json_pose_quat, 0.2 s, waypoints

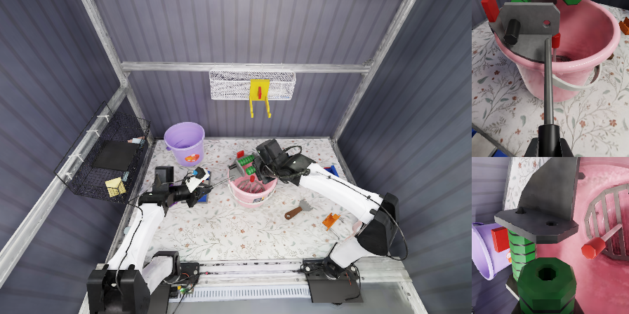R 331 -26 247, 60 32 -74, -63 -38 -68, 30. L 259 172 208, 43 -76 -49, -87 -49 0, 16. Camera -141 71 878, 64 -2 -76, -2 -100 1
{"right": {"position": [0.331, -0.026, 0.247], "rotation": [0.307, -0.809, 0.463, -0.192], "gripper": 0.030}, "left": {"position": [0.259, 0.172, 0.208], "rotation": [0.254, 0.746, -0.436, 0.434], "gripper": 0.016}}

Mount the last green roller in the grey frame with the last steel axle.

{"right": {"position": [0.339, -0.022, 0.257], "rotation": [0.325, -0.802, 0.459, -0.200], "gripper": 0.000}, "left": {"gripper": 0.000}}
